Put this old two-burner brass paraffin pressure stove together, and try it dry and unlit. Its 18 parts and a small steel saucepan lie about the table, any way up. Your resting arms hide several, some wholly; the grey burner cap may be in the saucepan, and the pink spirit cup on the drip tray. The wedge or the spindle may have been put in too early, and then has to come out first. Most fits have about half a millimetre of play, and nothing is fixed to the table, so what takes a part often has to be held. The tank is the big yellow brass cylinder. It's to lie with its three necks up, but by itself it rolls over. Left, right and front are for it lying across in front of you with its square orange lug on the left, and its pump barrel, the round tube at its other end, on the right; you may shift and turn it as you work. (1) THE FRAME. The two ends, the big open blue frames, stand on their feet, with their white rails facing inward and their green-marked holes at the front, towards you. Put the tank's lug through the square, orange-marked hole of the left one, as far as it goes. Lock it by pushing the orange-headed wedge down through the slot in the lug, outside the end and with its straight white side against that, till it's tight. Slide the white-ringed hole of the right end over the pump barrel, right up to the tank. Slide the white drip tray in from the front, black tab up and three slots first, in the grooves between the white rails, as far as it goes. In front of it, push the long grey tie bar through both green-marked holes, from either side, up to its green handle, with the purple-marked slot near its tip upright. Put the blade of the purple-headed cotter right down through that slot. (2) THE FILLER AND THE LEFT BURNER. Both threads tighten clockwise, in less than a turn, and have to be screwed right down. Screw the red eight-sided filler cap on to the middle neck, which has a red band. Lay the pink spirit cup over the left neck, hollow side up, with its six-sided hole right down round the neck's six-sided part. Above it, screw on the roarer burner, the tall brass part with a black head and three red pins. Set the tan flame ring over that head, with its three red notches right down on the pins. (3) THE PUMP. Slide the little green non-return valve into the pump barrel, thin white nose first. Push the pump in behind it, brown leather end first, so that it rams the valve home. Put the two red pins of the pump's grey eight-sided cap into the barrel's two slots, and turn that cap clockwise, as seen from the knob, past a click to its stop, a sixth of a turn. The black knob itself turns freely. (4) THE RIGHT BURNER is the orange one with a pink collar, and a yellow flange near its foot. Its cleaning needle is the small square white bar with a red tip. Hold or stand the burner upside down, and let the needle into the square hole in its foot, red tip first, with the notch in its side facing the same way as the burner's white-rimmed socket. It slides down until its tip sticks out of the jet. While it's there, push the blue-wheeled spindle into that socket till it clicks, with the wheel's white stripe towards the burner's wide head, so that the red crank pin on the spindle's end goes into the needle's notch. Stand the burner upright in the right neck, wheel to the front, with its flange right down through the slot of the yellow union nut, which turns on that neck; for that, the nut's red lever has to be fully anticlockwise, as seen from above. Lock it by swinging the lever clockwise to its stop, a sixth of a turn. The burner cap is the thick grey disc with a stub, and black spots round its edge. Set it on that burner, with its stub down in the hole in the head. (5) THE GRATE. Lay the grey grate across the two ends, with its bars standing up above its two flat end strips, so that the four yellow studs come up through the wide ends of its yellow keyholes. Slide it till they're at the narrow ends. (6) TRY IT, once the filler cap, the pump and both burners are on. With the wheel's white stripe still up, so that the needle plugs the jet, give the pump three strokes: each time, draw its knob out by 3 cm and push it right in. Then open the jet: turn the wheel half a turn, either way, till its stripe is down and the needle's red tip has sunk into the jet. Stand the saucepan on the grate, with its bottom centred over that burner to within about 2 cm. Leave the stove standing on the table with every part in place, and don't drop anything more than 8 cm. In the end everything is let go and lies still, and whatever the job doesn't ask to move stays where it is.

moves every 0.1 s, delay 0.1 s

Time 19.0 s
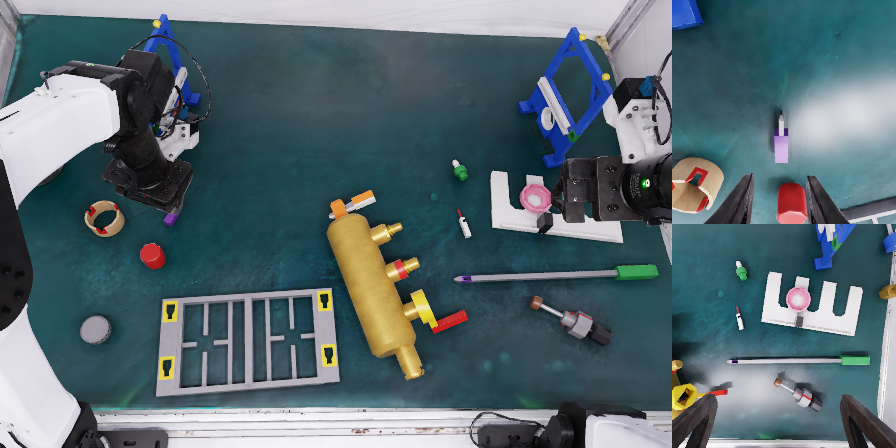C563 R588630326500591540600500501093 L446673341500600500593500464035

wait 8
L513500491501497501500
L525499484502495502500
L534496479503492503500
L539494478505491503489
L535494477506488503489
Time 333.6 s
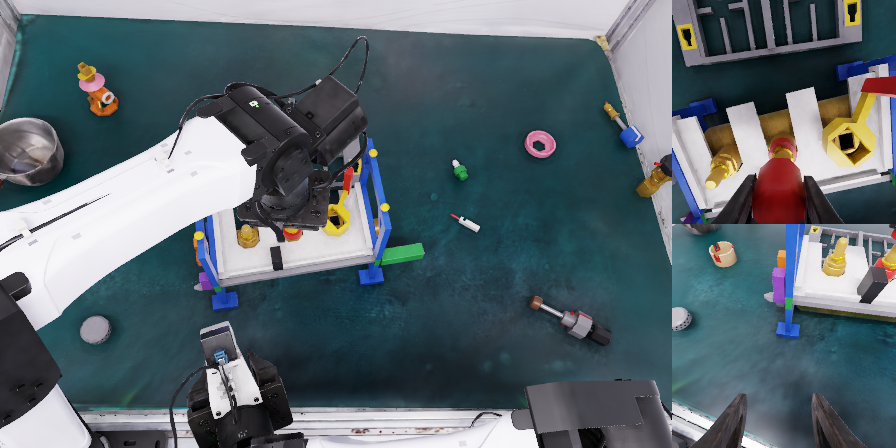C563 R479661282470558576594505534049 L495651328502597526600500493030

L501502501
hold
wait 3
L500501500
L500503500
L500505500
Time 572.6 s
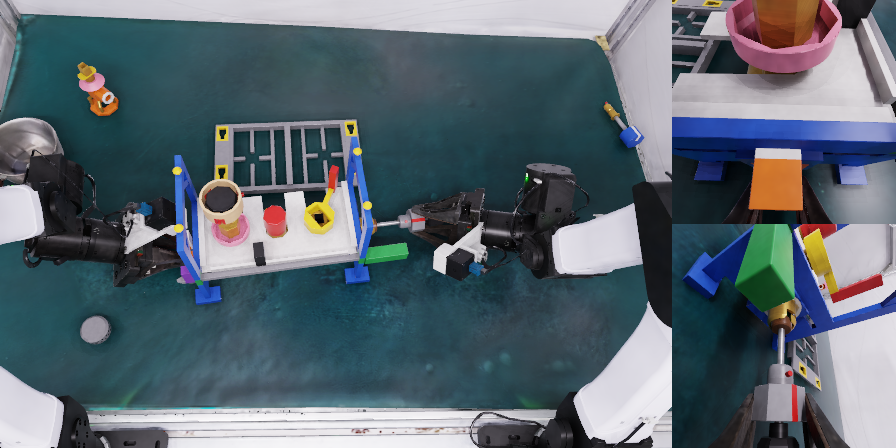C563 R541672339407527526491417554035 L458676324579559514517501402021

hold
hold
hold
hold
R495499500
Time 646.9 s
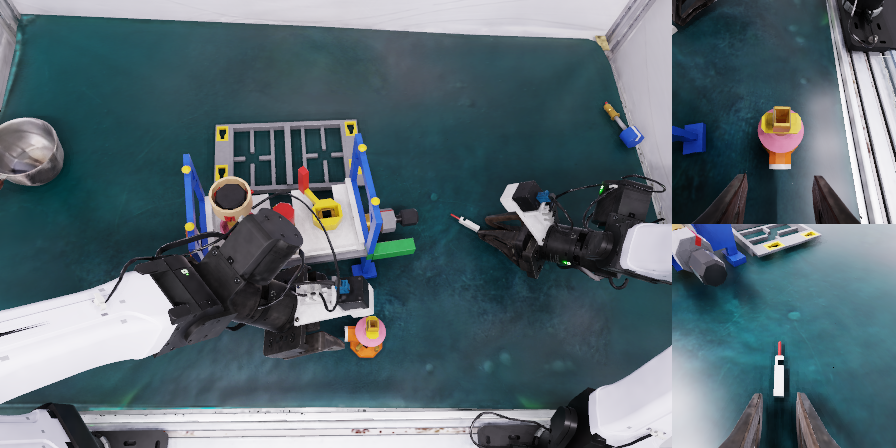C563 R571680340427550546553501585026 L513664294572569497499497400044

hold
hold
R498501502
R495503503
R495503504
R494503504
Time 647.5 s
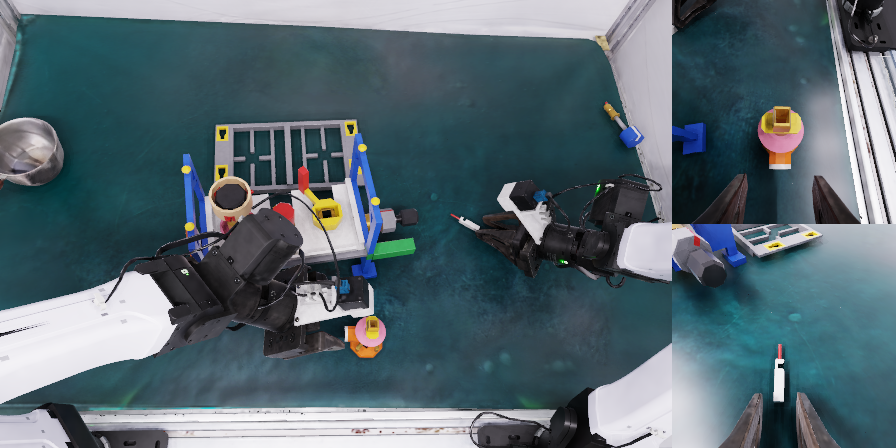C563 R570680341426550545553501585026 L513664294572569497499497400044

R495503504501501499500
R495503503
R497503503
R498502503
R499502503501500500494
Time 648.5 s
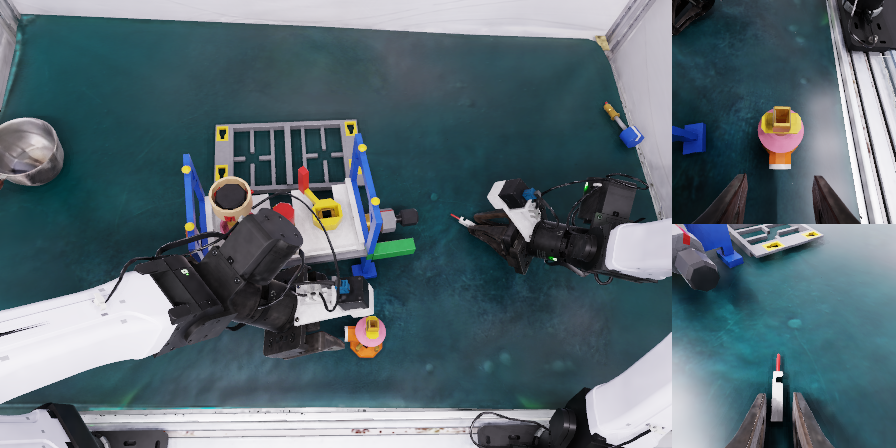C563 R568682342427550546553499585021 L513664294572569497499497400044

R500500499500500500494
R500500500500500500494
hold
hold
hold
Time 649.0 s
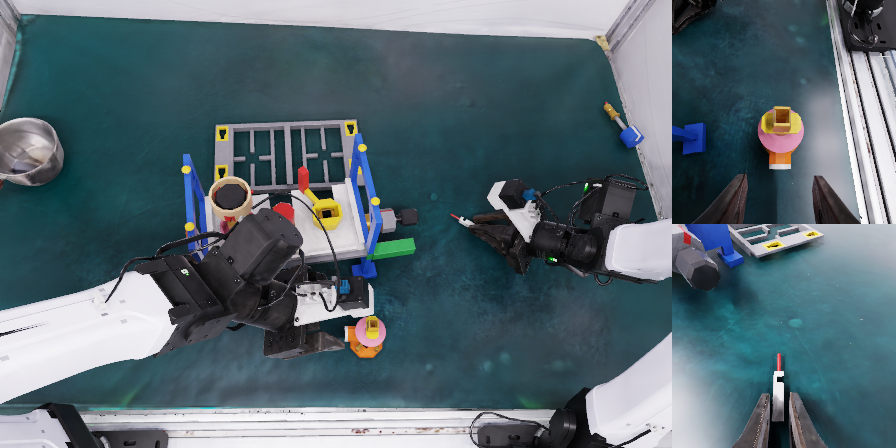C563 R568682342427550546553499585016 L513664294572569497499497400044

hold
R500500500500500500492
R500500500500500500492
hold
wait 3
R500500500500500500491
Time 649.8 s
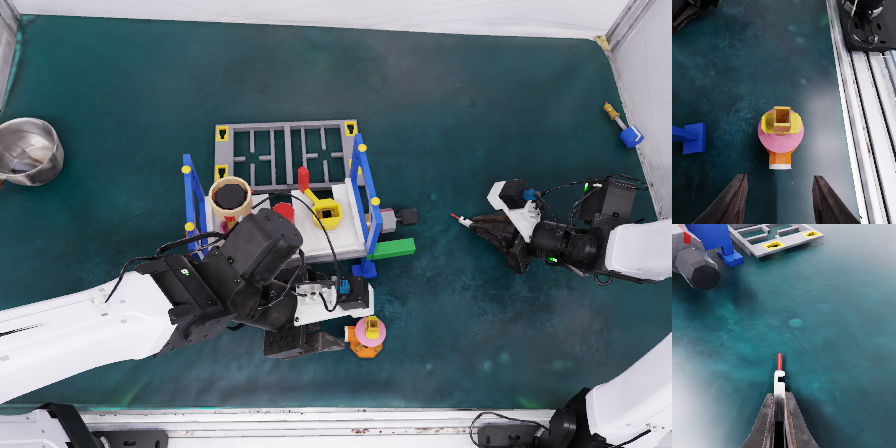C563 R568682342427550546553499585009 L513664294572569497499497400044

R500500500500500500492
R500500500500500500492
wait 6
R498486501500499499493 L493479504500503499505
R496473502500498498493 L487458507500505498505
R486457506500494492493 L476442509500510494500
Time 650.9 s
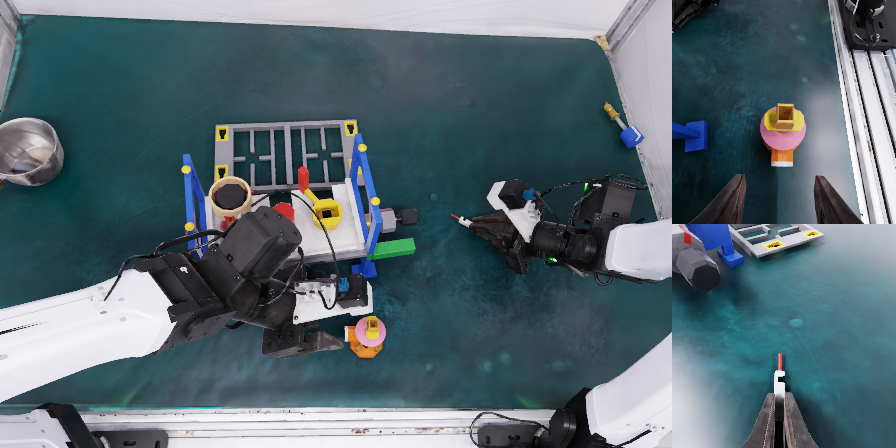C563 R567681342427551546553500585008 L512663296572570498500497400047

R478444512502489487493 L467435503500515491500
R470444505502486483493 L458443493499517488500
R469453492499485481493 L455449485498519486500
R472467477496486481493 L471466477497517489500
R476473471496486480493 L487478475497514492500
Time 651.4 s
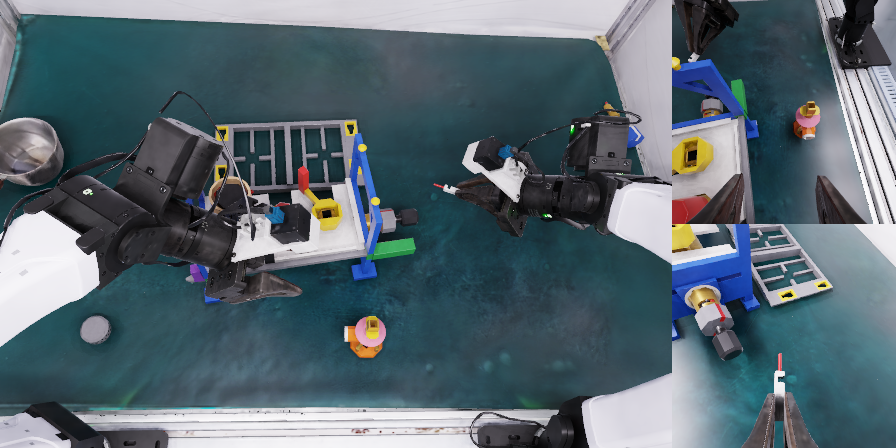C563 R556661346429560537537487592008 L498641306579561497494503400049

R486481475498490484493 L499489475496511494500
R488480473500489484493 L501491480497508496500
R488478471502487483493 L502491485497506496500
R491479479503489487493 L502491487498505496500
R491478476505488486493 L502492490499504497500
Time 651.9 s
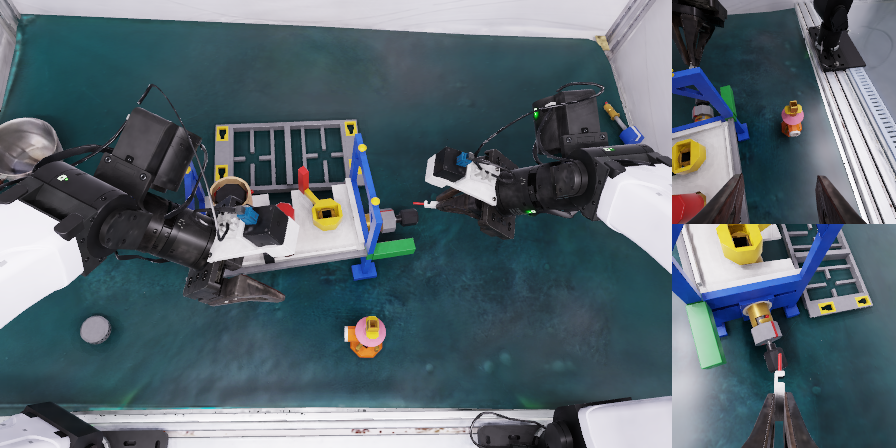C563 R546655336437574523517484597008 L496638302581557489486501401049

R493480473505487485493 L502493494500502498500
R490479467506484482493 L501496497
R490477465507482482493
R496480466508482482493
R500484466508482481493
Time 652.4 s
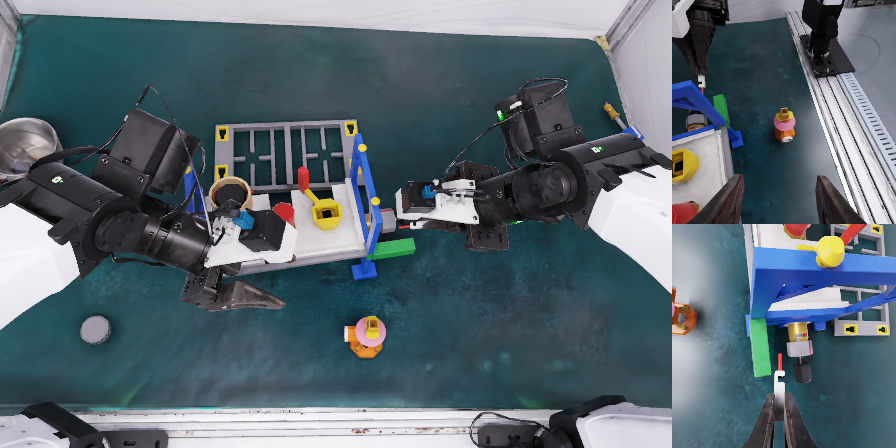C563 R540649324448584516494478597008 L496636300582555486483501402049

R503486467508482481493
R503486469509482482493
R506487471509482483493
R507488473510481483493
R508489476510481483493
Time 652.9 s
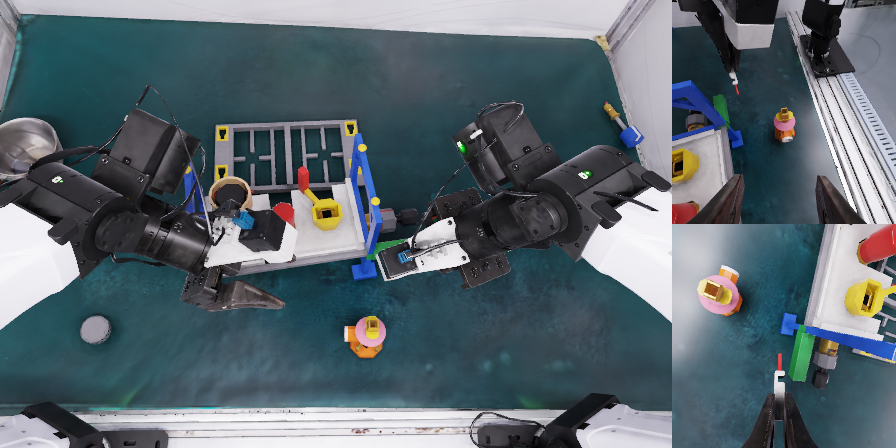C563 R537647311463592512464475590008 L496636300582555486483501402049

R509489478511481483493
R510489480512481484493
R510489482512481485493
R510490484512480485493
R510491486512480485493
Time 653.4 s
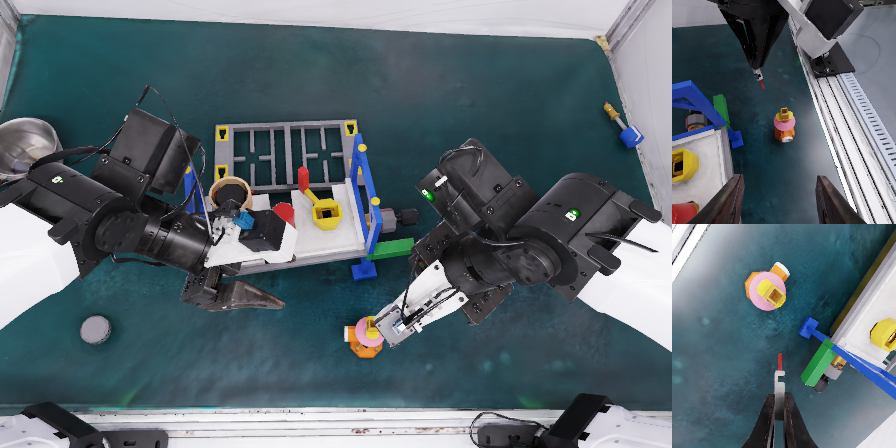C563 R537646302478596515438474574008 L496636300582555486483501402049

R510492488513480485493
R510492490513480485493
R509493492513480485493
R509494493513481485493
R507495494513481485493
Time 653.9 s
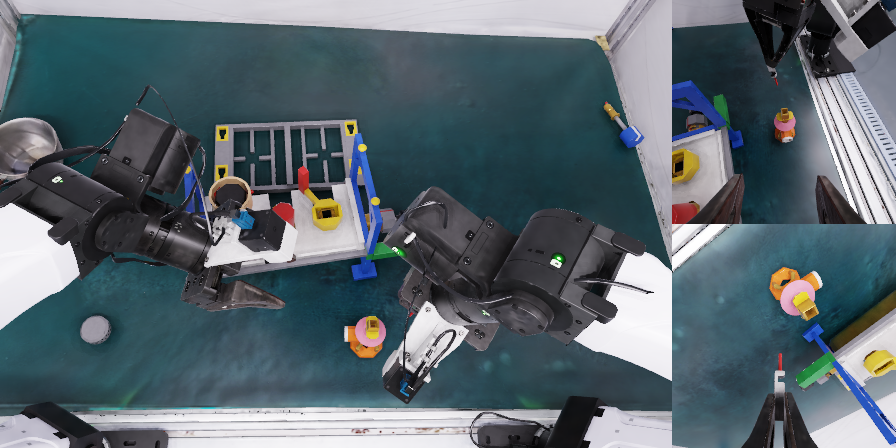C563 R537646296489597523417478551008 L496636300582555486483501402049

R506496495513480485493
R504498497514480485493
R502499498514480484493
R496500500514480484493
R491501502515481485493
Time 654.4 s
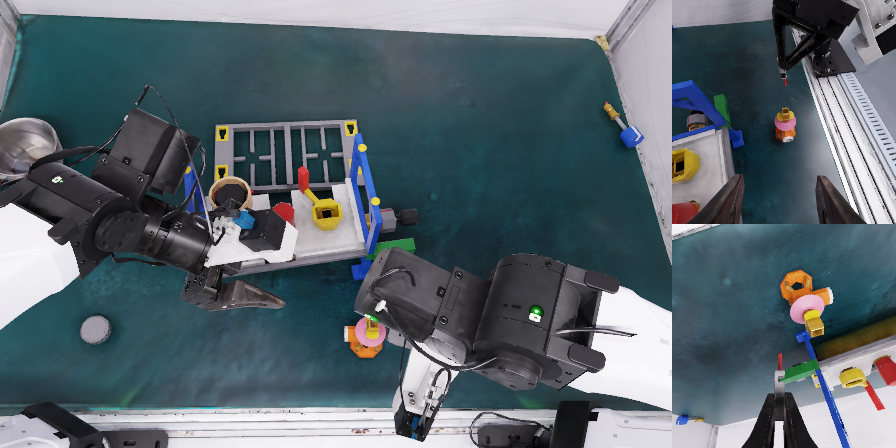C563 R534645292495593535404486524008 L496636300582555487483501401049

R488500505513485488493
R486498507511489492493
R487496509508493495493
R487494509507495497493
R488491508506495498493
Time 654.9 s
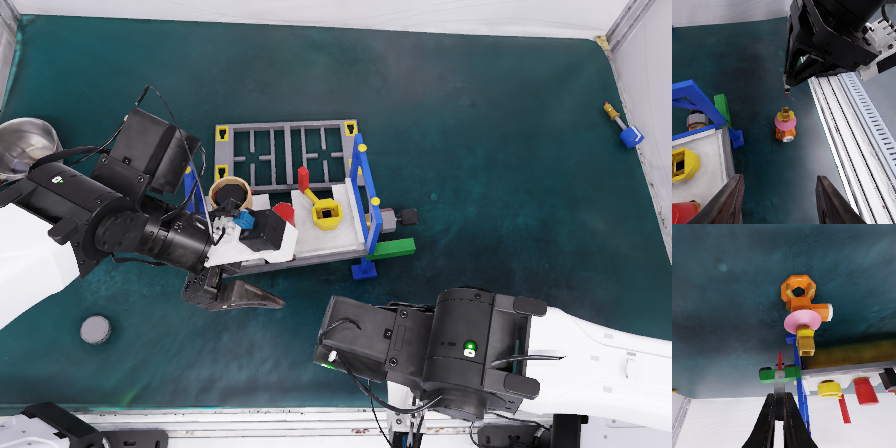C563 R529649292500590544400497507008 L496636300582555487483501401049

R489491507506496499493
R490491506505496499493
R490491506505496499493
R490492505505496498493
R493492505504497499493
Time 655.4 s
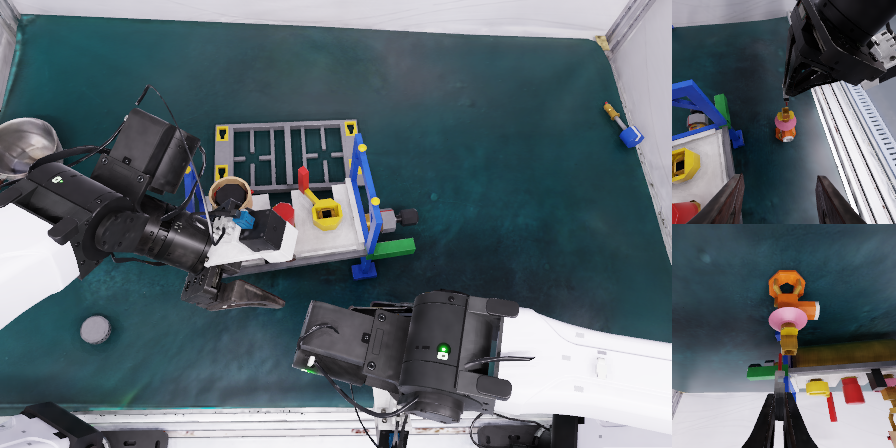C563 R525649292499589546400498503008 L496636300582555487483501401049

R496491505504498499493
R499490505504498499493
R499490505503498499493
R500491504503498499493
R500491504503499499493
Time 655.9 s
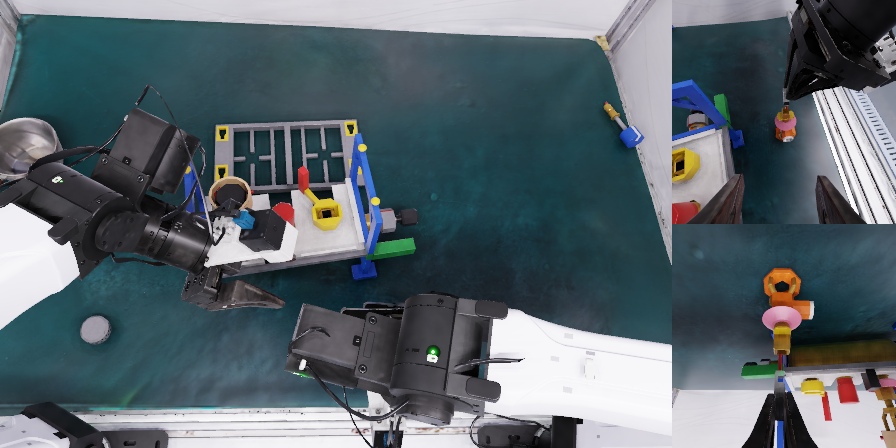C563 R523649293499588548400498501008 L496636300582555487483501401049

R501493504
R503496502
R503499501
R503500500
hold
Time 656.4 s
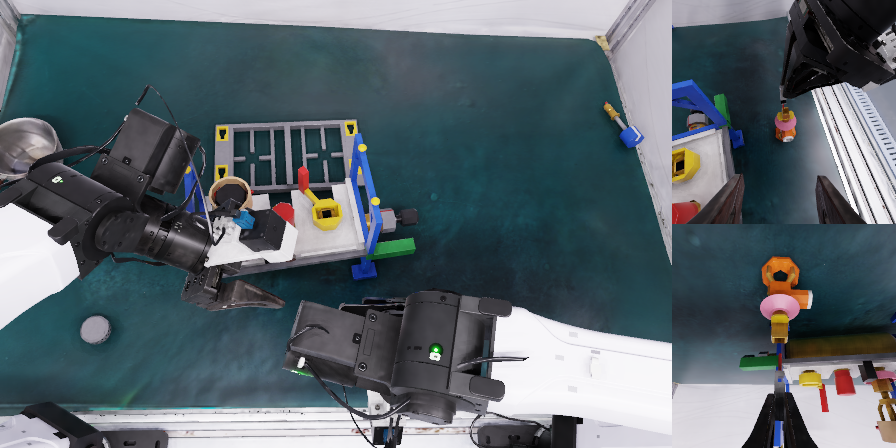C563 R523647294499587550400499500008 L496636300582555487483501401049

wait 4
R499503499
R499506498
R499509498500499501493
R499512497
R500515497501499501493
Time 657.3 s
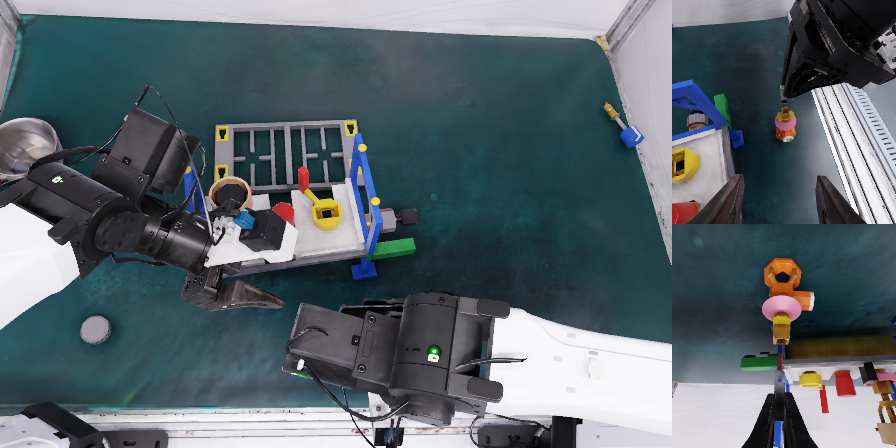C563 R523648293500587550400500500008 L496636300582555487483501401049

R499514497
R499510498
R498509499
R499510499
R500510499
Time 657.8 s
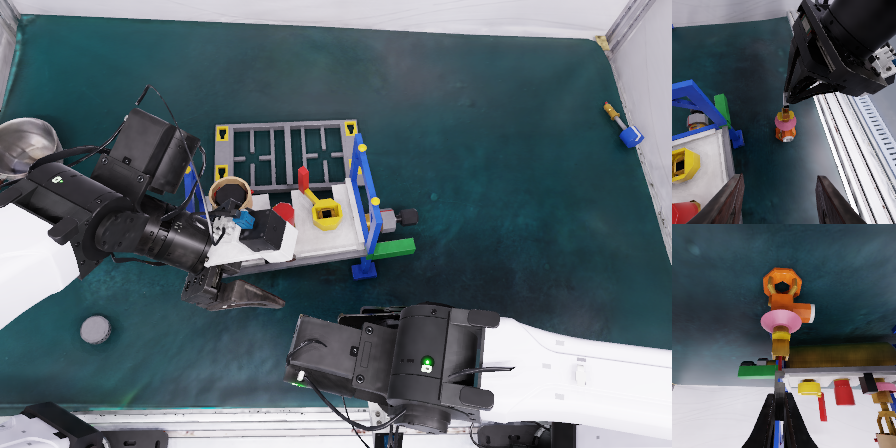C563 R523651292499586550400500498008 L496636300582555487483501401049

R500508499
R500505499
R500505499
R501505499
R501505500
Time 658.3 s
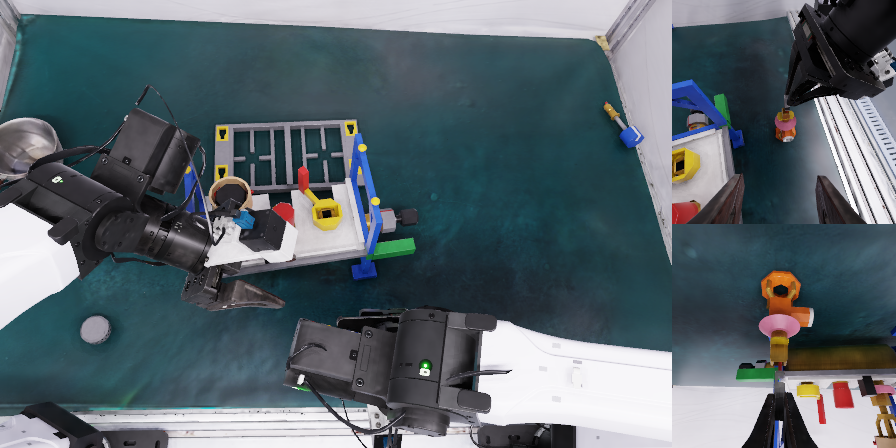C563 R523652292498586550400500498008 L496636300582555487483501401049

R501504500
hold
hold
hold
hold
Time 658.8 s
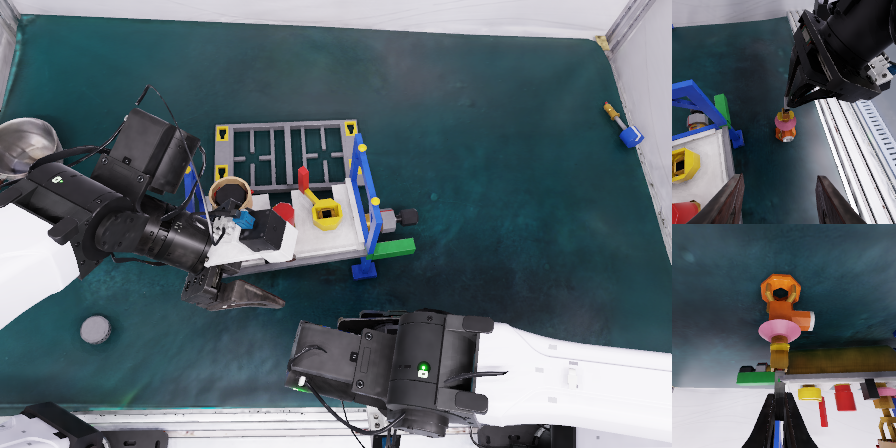C563 R523653292498586551400499499008 L496636300582555487483501401049

hold
R501501500501499499493
R501502500
R500504500
R500504501
R500506500
R500506500
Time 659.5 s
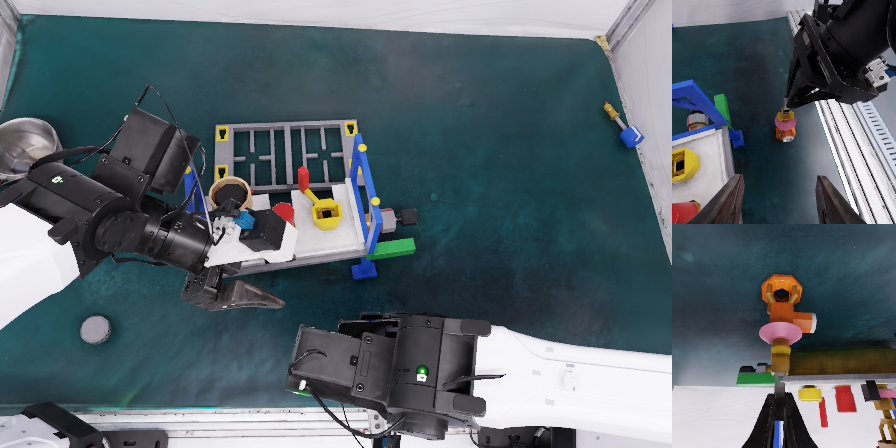C563 R523654292499586552400499498008 L496636300582555487483501401049

R499506500
R499506500499501500493
R499505500
R500505500
R500504500
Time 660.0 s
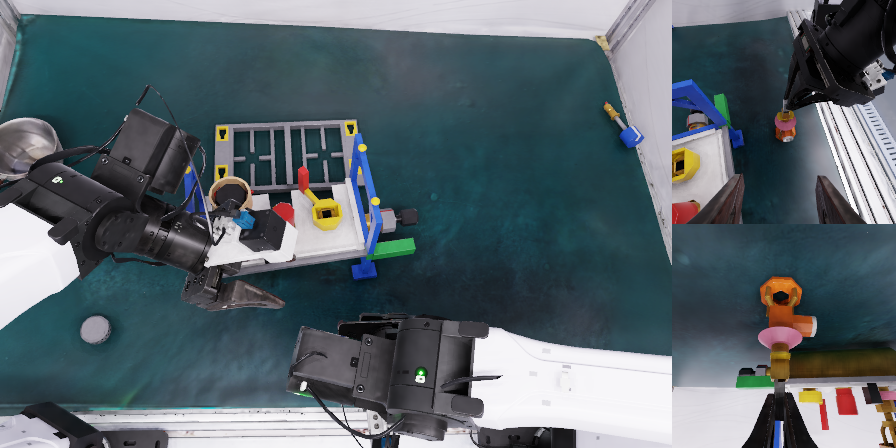C563 R523656292498585552400499499008 L496636300582555487483501401049

R500504500
R500503500
R500503500
R500503500
R500503500
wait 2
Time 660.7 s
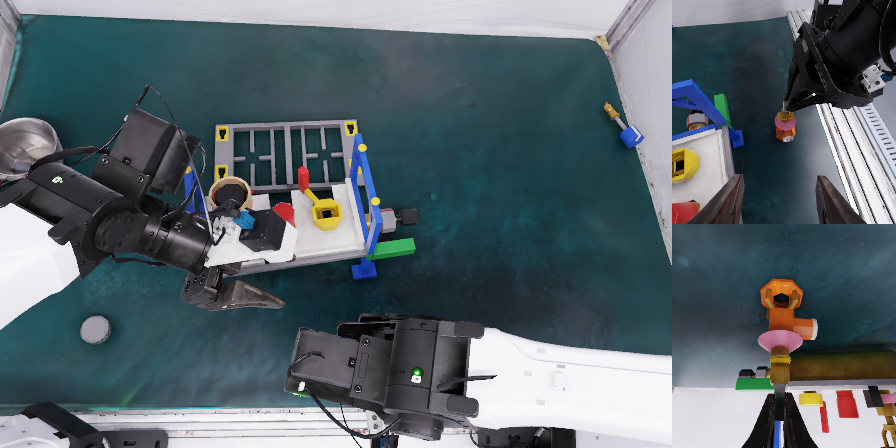C563 R523656292499585552400499499008 L496636300582555487483501401049

hold
R499500499
R500500500
R500499500500500500525
R500499500500500500525
R500499501501500500520
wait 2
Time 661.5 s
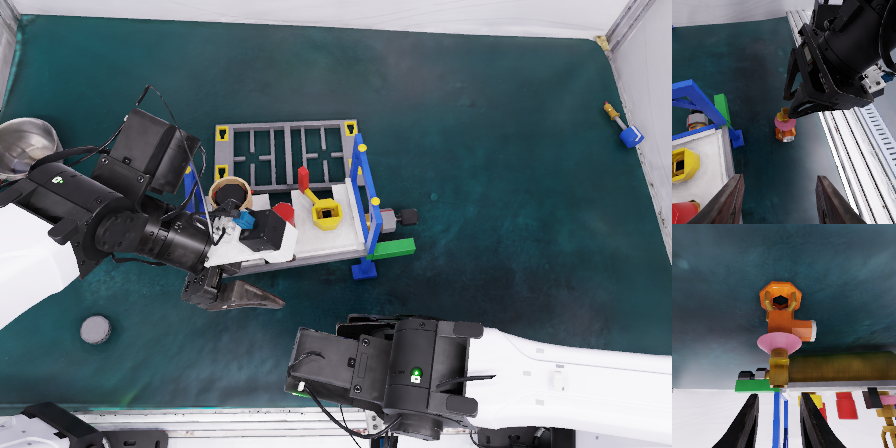C563 R523657292499586551400499499032 L496636300582555487483501401049

hold
R501494498
R501490495
R501478489
R500467483
R500470487
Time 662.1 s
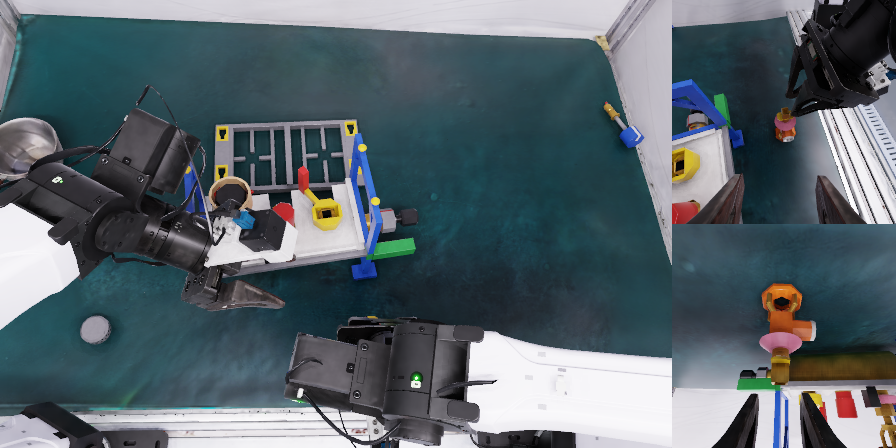C563 R522654290499586551400499499032 L496636300582555487483501401049

R505481493
R509491499
R507492500
R504492500
R503492500
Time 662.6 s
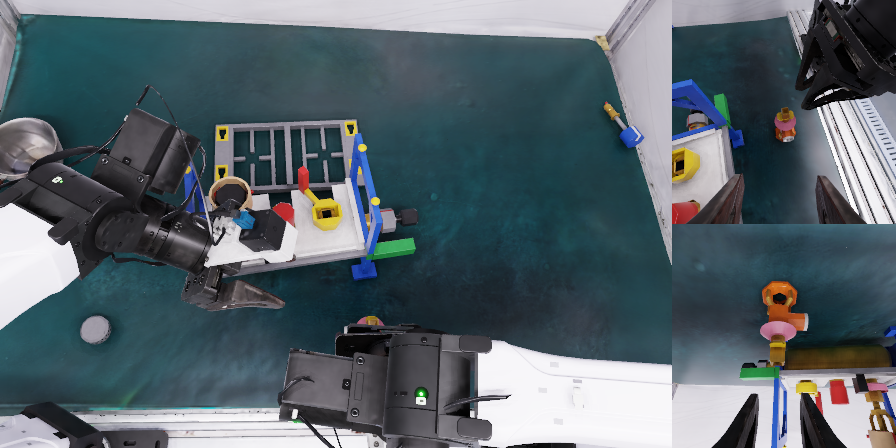C563 R522650288500586551400500499032 L496636300582555487483501401049

R501492500
R500493500
R499495500
R499498500
hold
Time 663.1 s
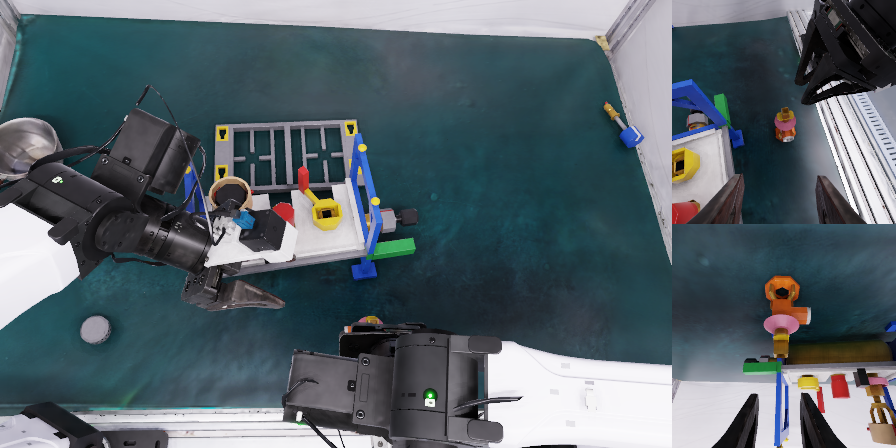C563 R523648288499585552400500499032 L496636300582555487483501401049

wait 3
R512494506500505502500
R524487511500510504500
R527485513500512504500
R525483520501516504500
R519484525501520504500
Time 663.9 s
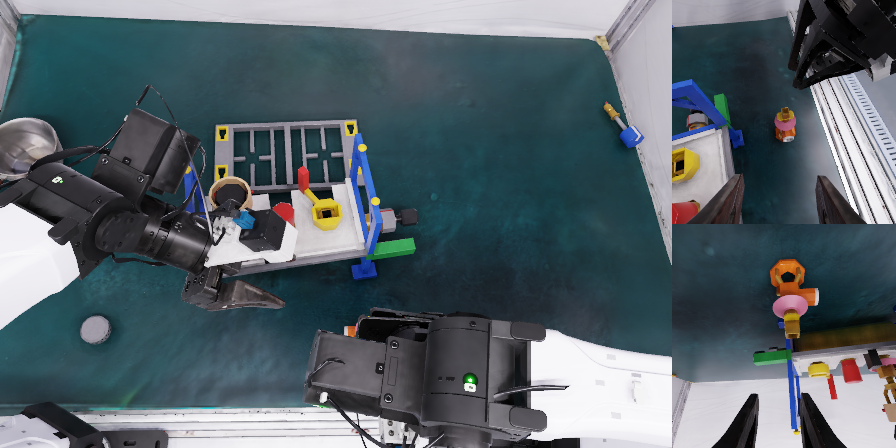C563 R528643291498585553400494507032 L496636300582555487483501401049

R512482532502524506483
R509481534503525507483
R507485536503525506490
R508487537503525506500
R508488539503526506500
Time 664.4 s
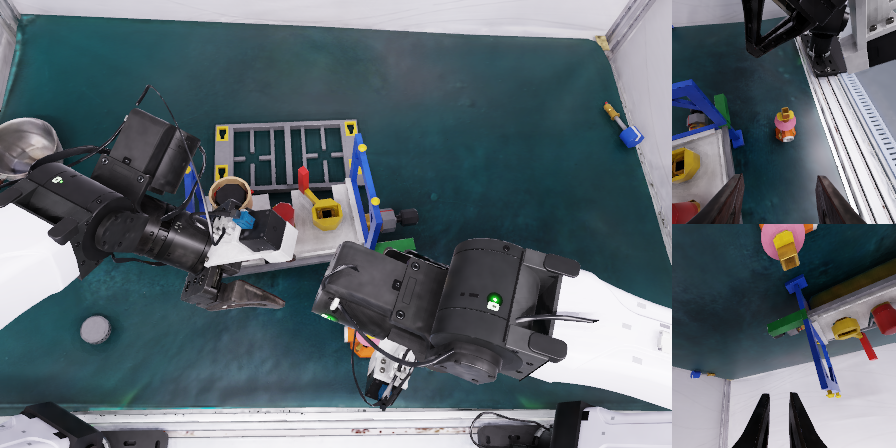C563 R531634304506583555408483536016 L496636300582555487483501401049

R508488540503526507500
R509489541504526507500
R510491542504525507500
R512493543504525506500
R513495544505525506500
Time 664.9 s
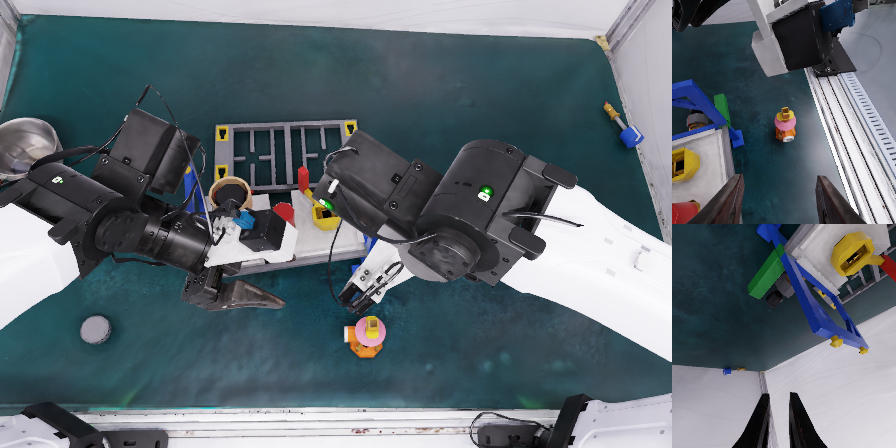C563 R535628320516581556427471562016 L496636300582555487483501401049

R509499531503518504500
R511500530503518504500
R513500534504519505500
R510501530503516504500
R515503534504518504500
